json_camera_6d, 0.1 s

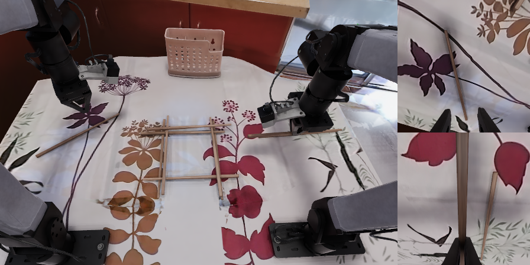R 244 -4 555, -2 57 82, -9 -82 57, 6. L -299 -72 566, -4 59 81, 51 71 -49, 32. Camera 545, 2 -58 -82
{"right": {"position": [0.244, -0.004, 0.555], "rotation": [-0.996, 0.064, -0.067, -0.091, -0.819, 0.567], "gripper": 0.006}, "left": {"position": [-0.299, -0.072, 0.566], "rotation": [0.859, -0.397, 0.324, 0.511, 0.707, -0.489], "gripper": 0.032}}

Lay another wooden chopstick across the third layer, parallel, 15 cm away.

{"right": {"position": [0.211, 0.006, 0.535], "rotation": [-0.999, 0.015, -0.032, -0.031, -0.815, 0.578], "gripper": 0.000}, "left": {"position": [-0.319, -0.071, 0.562], "rotation": [0.828, -0.442, 0.345, 0.560, 0.680, -0.473], "gripper": 0.033}}
